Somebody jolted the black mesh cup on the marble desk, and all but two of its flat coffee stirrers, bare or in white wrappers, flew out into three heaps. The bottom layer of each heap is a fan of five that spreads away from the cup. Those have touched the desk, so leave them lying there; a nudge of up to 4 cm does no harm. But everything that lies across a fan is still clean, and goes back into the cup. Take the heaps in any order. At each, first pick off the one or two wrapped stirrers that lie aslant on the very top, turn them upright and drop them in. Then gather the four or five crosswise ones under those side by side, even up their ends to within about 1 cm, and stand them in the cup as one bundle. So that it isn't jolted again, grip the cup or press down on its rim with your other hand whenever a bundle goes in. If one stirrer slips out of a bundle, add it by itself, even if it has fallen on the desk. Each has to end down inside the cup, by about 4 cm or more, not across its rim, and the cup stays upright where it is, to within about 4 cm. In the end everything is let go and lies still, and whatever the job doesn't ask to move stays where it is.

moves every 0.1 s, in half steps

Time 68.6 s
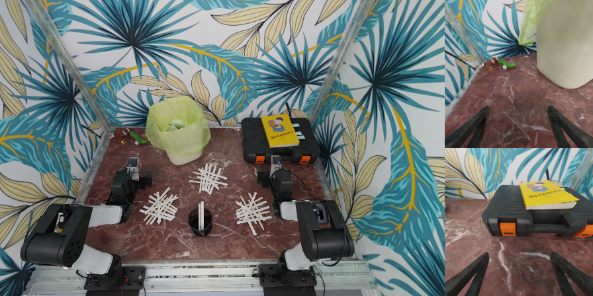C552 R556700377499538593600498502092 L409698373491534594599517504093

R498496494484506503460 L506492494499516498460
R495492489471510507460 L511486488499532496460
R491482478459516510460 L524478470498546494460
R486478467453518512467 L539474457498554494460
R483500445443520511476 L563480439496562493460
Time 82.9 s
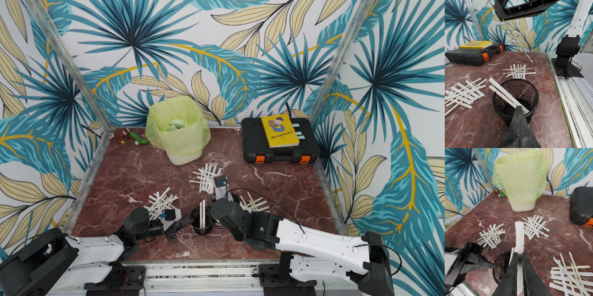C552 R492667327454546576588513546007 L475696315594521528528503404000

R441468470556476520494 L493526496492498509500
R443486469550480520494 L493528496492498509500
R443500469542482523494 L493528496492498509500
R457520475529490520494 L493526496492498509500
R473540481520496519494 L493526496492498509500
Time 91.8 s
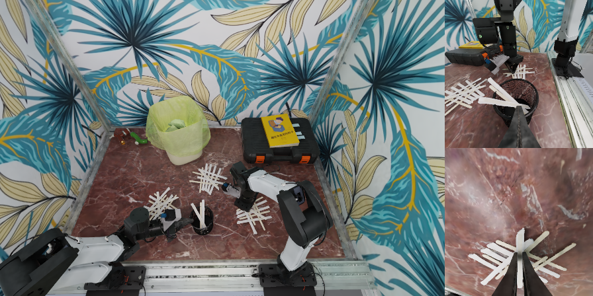C552 R527721338500600499551501586007 L475696315594521528528503404000

R505514494500500500494 L493526496492498509500
R505514494499500498494 L493526496492498509500
R504514493498500499494 L493526496492498509500
R504466493 L493526496492498509500
R506416492 L493528496492498509500
R503418495 L493528496492498509500
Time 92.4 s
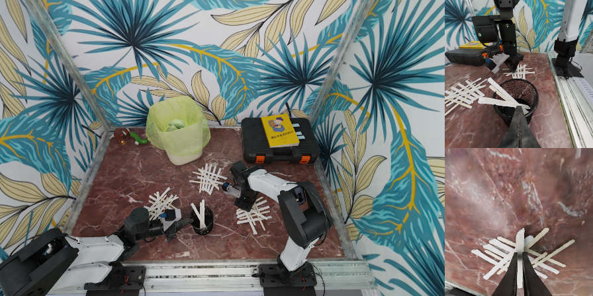C552 R527717338501600498551501586007 L475696315594521528528503404000

R502430499 L493526496492498509500
R505462490 L493526496492498509500
R507480488 L493526496492498509500
R504482493 L493528496492498509500
R501482496 L493528496492498509500
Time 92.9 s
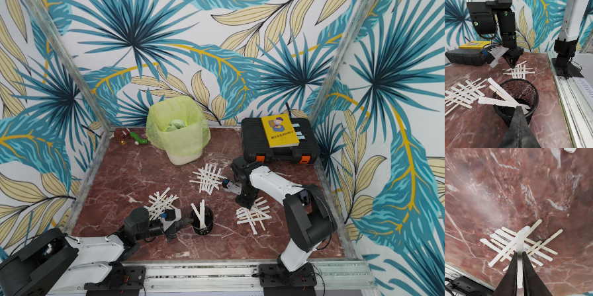C552 R528712337501600498551501586007 L475696315594521528528503404000

R500482500 L493526496492498509500
R497484503 L493526496492498509500
R497488505 L493526496492498509500
R499494502 L493526496492498509500
L493526496492498509500
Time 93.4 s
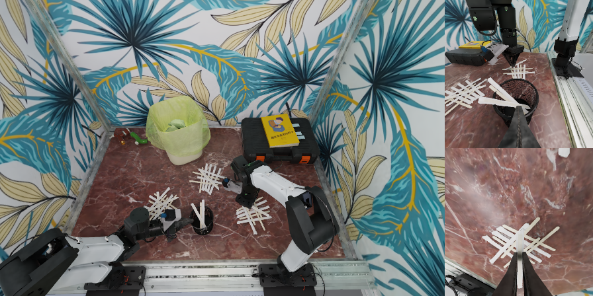C552 R528710338501600499551501586007 L475696315594521528528503404000

L493528496492498509500
L493528496492498509500
L493526496492498509500
R488470502512504511494 L493526496492498509500
R478440503522508523494 L493526496492498509500
R465418502529512533494 L493528496492498509500
R453414496529514539494 L493528496492498509500
R443428490525516541494 L493526496492498509500
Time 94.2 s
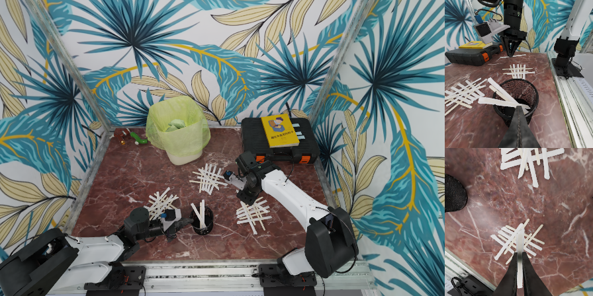C552 R525695339486598517556493583007 L475696315594521528528503404000

R435436486523516541494 L493526496492498509500
R426440485524514543494 L493526496492498509500
R423438488524516545494 L493528496492498509500
R419440489526518544494 L493526496492498509500
R417440490527518546494 L493526496492498509500
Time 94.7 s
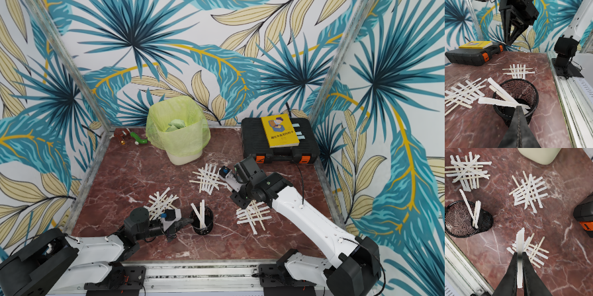C552 R513681334465587535562494579007 L475696315594521528528503404000

R418444491529520546494 L493526496492498509500
R422444497531522547494 L493528496492498509500
R422446499533524546494 L493528496492498509500
R425444500534526548494 L493526496492498509500
R427446501534526550494 L493526496492498509500
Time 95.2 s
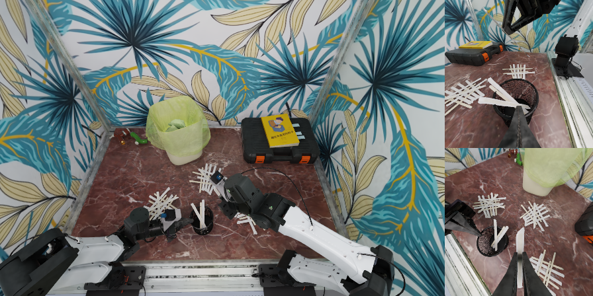C552 R499672328449569551567495574007 L475696315594521528528503404000

R431446500535528552494 L493526496492498509500
R439450500535528554494 L493526496492498509500
R443450497538528555494 L493526496492498509500
R453454496538528557494 L493528496492498509500
R458454494537528560494 L493528496492498509500
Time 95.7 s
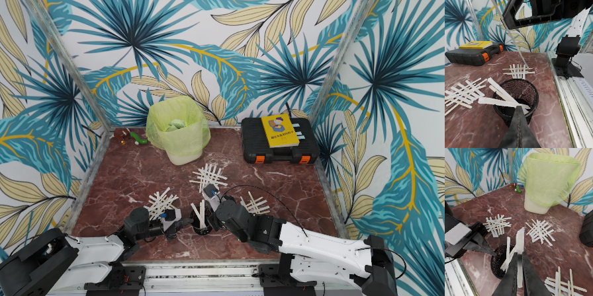C552 R489670322441545567573496568007 L475696315594521528528503404000

R458470492532526557494 L493528496492498509500
R455484491529524554494 L493526496492498509500
R466514492519520542494 L493526496492498509500
R484534495512516534494 L493526496492498509500
R499534496507512529494 L493526496492498509500
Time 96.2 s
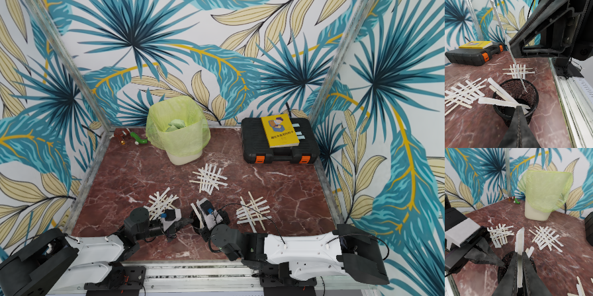C552 R483678319441527576578497562007 L475696315594521528528503404000

R501530496504508528494 L493526496492498509500
R498524492504506526494 L493528496492498509500
R496508493501504523494 L493528496492498509500
R496506493500504521494 L493526496492498509500
R498504492500504521494 L493526496492498509500
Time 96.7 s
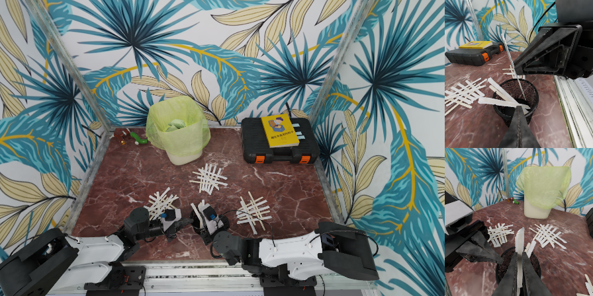C552 R483684318441522578580500560007 L475696315594521528528503404000

R500516492501502516494 L493526496492498509500
R501520491500502513494 L493528496492498509500
R502512493500502515494 L493528496492498509500
R500508494500502515494 L493526496492498509500
R502512493500502513494 L493526496492498509500
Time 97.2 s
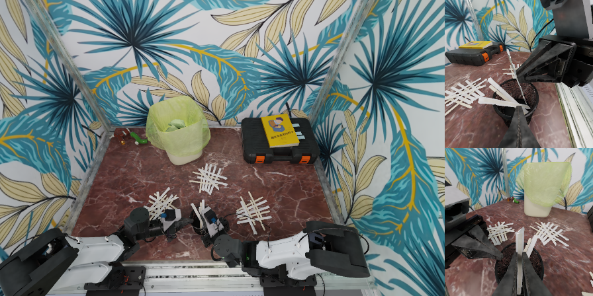C552 R483688318441521578580501560007 L475696315594521528528503404000

R501512491500502513494 L493526496492498509500
R501508491500502513518 L493528496492498509500
R502502493498502513518 L493526496492498509500
R503498495497502511514 L493526496492498509500
R503498495497502511500 L493526496492498509500
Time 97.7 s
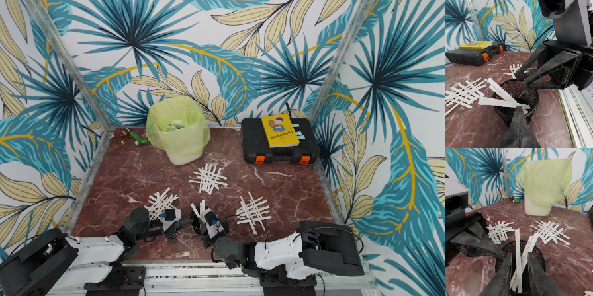C552 R483689317441521578580502560024 L475696315594521528528503404000

R503498495499502511500 L493528496492498509500
R503498495499500511500 L493528496492498509500
R501498498499500509500 L493526496492498509500
L493526496492498509500
L493526496492498509500
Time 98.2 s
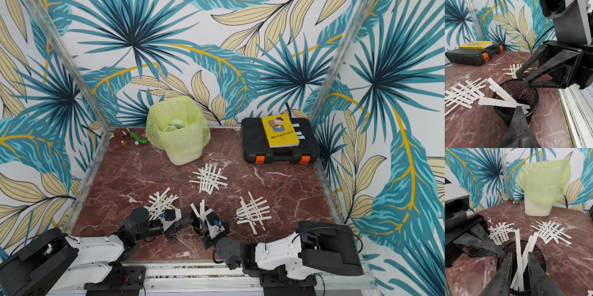C552 R483689317441519578580506560024 L475696315594521528528503404000

L493528496492498509500
L493526496492498509500
L493526496492498509500
L493526496492498509500
L493528496492498509500
L493528496492498509500
L493526496492498509500
L493526496492498509500
L493526496492498509500
L493528496492498509500
R527498486 L493526496492498509500
R551492470 L493526496492498509500
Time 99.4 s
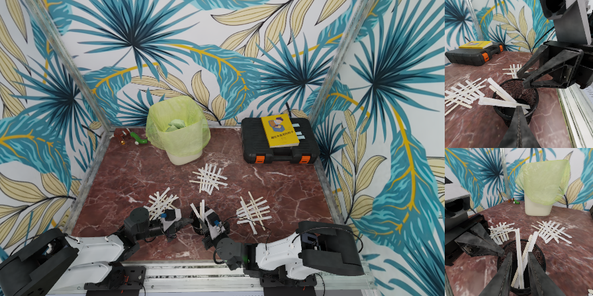C552 R485689315440519577579506560024 L475696315594521528528503404000

R574486461 L493526496492498509500
R559484474 L493528496492498509500
R559504488497498484500 L493528496492498509500
R563522493496490466500 L493526496492498509500
R569530492493480456500 L493526496492498509500
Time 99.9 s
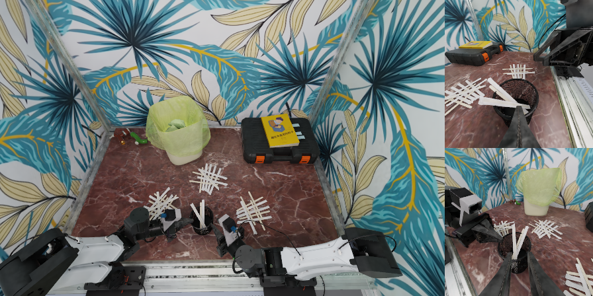C552 R496683310436518575576508564024 L475696315594521528528503404000

R565542488490470447500 L493526496492498509500
R564562489490466434500 L493528496492498509500
R560564484489460430500 L493526496492498509500
R561554479488456433477 L493526496492498509500
R559548476487452437477 L493526496492498509500
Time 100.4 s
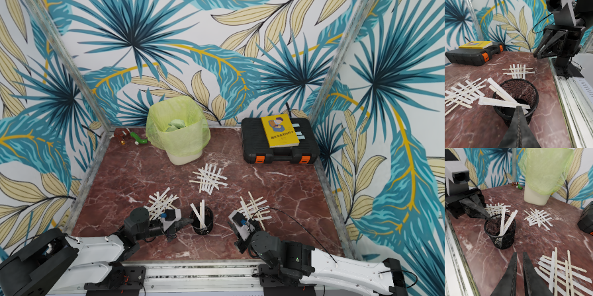C552 R510688312435540564567491573004 L475696315594521528528503404000

R558546470486448440492 L493528496492498509500
R556542464485446444500 L493528496492498509500
R553538461484442448500 L493526496492498509500
R549532460484440455500 L493526496492498509500
R545532461485438457500 L493526496492498509500
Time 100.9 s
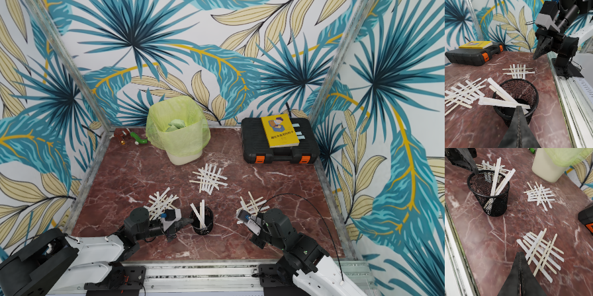C552 R525697313445568548549479585000 L475696315594521528528503404000

R540530461485436458500 L493526496492498509500
R535524462486436462500 L493526496492498509500
R536520468489438464500 L493528496492498509500
R536518474491440463500 L493528496492498509500
R540520480491444463500 L493528496492498509500
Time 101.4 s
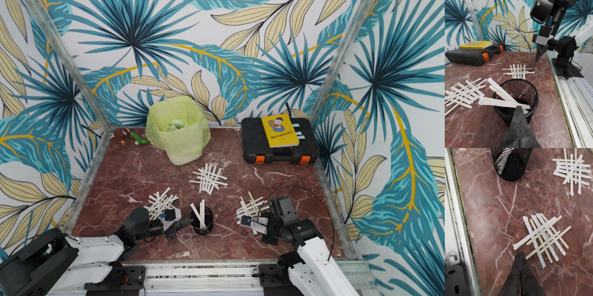C552 R534705310457587524517481597000 L475696315594521528528503404000

R539520484491446463500 L493526496492498509500
R545524490492452461500 L493526496492498509500
R544524493494454458500 L493526496492498509500
R545524497494456458500 L493526496492498509500
R541522498494458458500 L493526496492498509500
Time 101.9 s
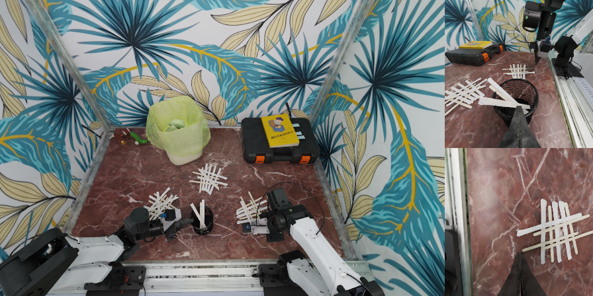C552 R542712310476597508487488598000 L475696315594521528528503404000

R535520498492462461500 L493526496492498509500
R527512498495470468500 L493528496492498509500
R520508502499478477500 L493528496492498509500
R516504504501484483500 L493528496492498509500
R511506503498486486500 L493526496492498509500
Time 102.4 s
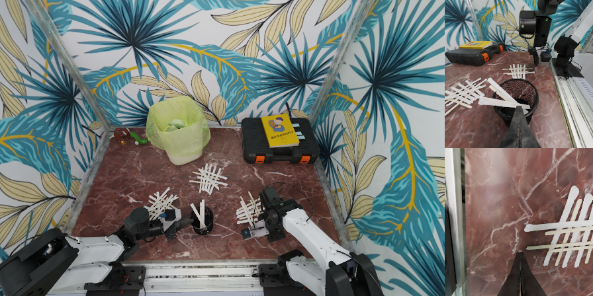C552 R546717310493600502470496595000 L475696315594521528528503404000

R510510499496488487500 L493526496492498509500
R509512495495488489500 L493526496492498509500
R509512495497488489500 L493526496492498509500
R510510491495490491500 L493526496492498509500
R509508487494492494500 L493526496492498509500
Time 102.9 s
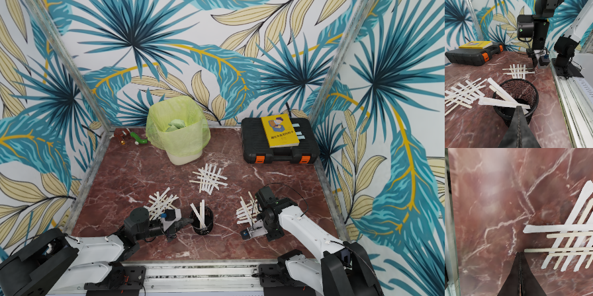C552 R547719312499600503465497594000 L475696315594521528528503404000

R508502485493494496500 L493528496492498509500
R505500484493496496500 L493528496492498509500
R505500484493496496500 L493528496492498509500
R505500484493496498500 L493526496492498509500
R505500484493498498500 L493526496492498509500
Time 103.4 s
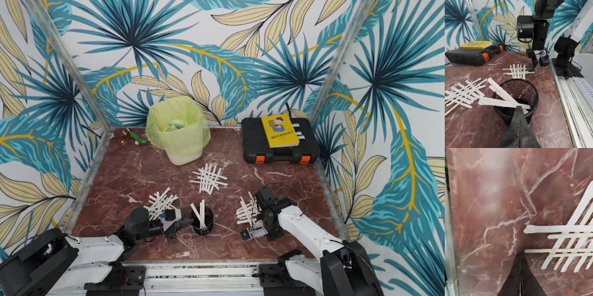C552 R547719312500600502464498593000 L475696315594521528528503404000

R506500486493498498500 L493526496492498509500
R505500488493500498500 L493526496492498509500
R502500493 L493526496492498509500
R501500496 L493528496492498509500
L493528496492498509500
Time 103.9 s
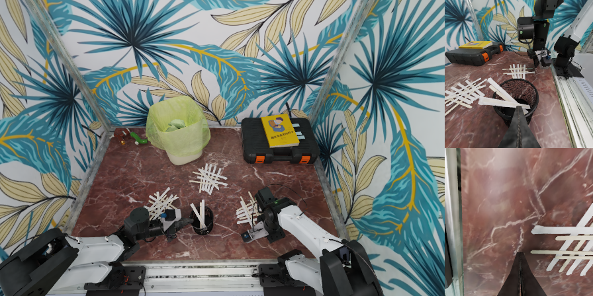C552 R548719310501600499463502593000 L475696315594521528528503404000

L493526496492498509500
R499498502 L493526496492498509500
R499498502 L493526496492498509500
R499498502 L493528496492498509500
R497498503 L493526496492498509500
R497498503 L493526496492498509500
R497498503 L493526496492498509500
R499498502 L493528496492498509500
R501508502 L493528496492498509500
R502518501 L493526496492498509500
R499520511 L493526496492498509500
R495522518 L493526496492498509500
R493516525 L493528496492498509500
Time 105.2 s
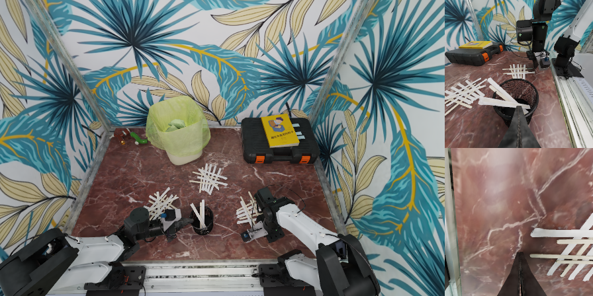C552 R548721310502600497463504593000 L475696315594521528528503404000

R490508530 L493526496492498509500
R488506535507498504500 L493526496492498509500
R488506541509498503500 L493526496492498509500
R486506544509498503500 L493528496492498509500
R485506548509500503500 L493528496492498509500
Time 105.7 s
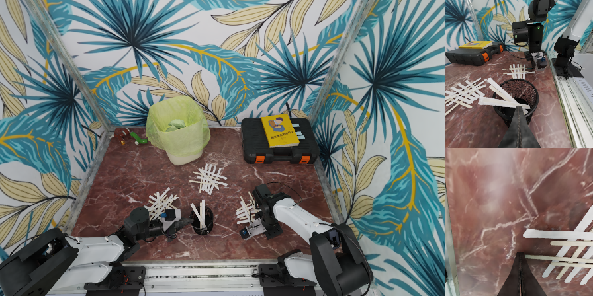C552 R547721313503600494463506593000 L475696315594521528528503404000

R484506549510500505500 L493526496492498509500
R484506549512500505500 L493526496492498509500
R485506548512500505500 L493526496492498509500
R485506548511498503500 L493528496492498509500
R487502546509498503500 L493526496492498509500
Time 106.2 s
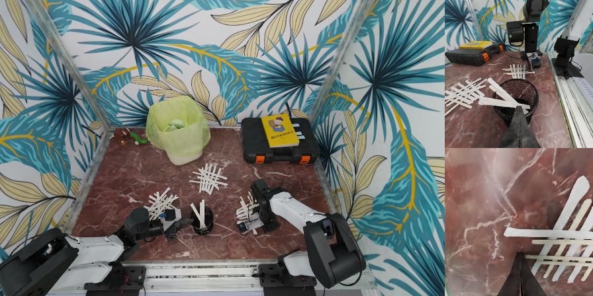C552 R545721319502600496463505593000 L475696315594521528528503404000

R488498541509500501500 L493526496492498509500
R491498532507500502500 L493526496492498509500
R494498523 L493528496492498509500
R498498513 L493528496492498509500
R499498511 L493526496492498509500
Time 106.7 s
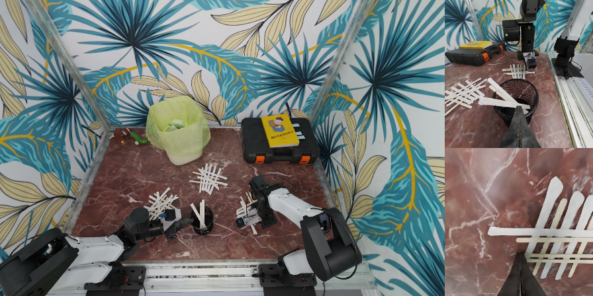C552 R543721322501600498463502593000 L475696315594521528528503404000

R500496508 L493526496492498509500
R500494508 L493526496492498509500
R505490484 L493528496492498509500
R513486460 L493526496492498509500
R512488436 L493526496492498509500
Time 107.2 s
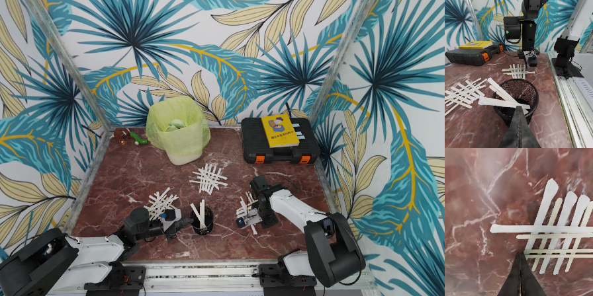C552 R543719321500600501463499593000 L475696315594521528528503404000

R510494417 L493526496492498509500
R493506416 L493528496492498509500
R483514424495502497500 L493528496492498509500
R487522450495506497500 L493526496492498509500
R498526473497508497500 L493526496492498509500
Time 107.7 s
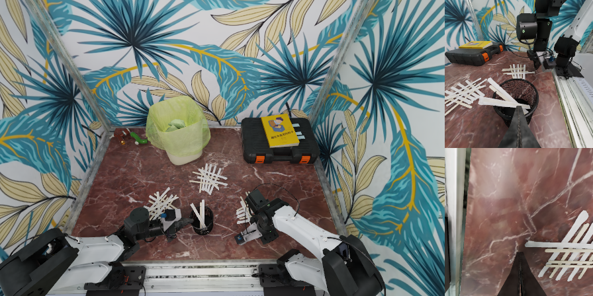C552 R541719309499600500460500591000 L475696315594521528528503404000

R505524494499510496500 L493526496492498509500
R504522505501506498500 L493526496492498509500
R500518515 L493526496492498509500
R498514520 L493528496492498509500
R495510525 L493528496492498509500
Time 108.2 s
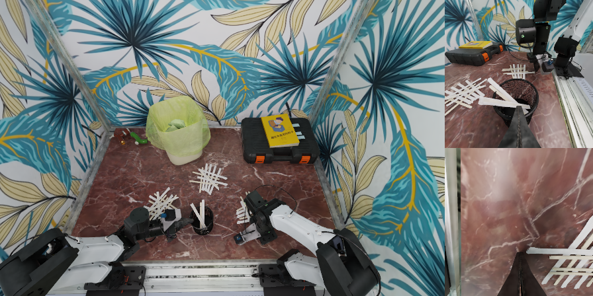C552 R541721309501600498462502592000 L475696315594521528528503404000

R493506531 L493528496492498509500
R489506539506502500500 L493526496492498509500
R486506544507502502500 L493526496492498509500
R485506546509500501500 L493526496492498509500
R484506551509500503500 L493526496492498509500
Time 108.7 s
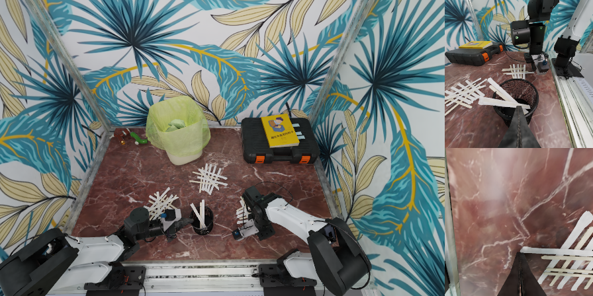C552 R540721312502600495463506593000 L475696315594521528528503404000

R482506551509500503500 L493526496492498509500
R482506551511500503500 L493526496492498509500
R483502547511498503500 L493528496492498509500
R486498542511498501500 L493528496492498509500
R490498535509498501500 L493528496492498509500
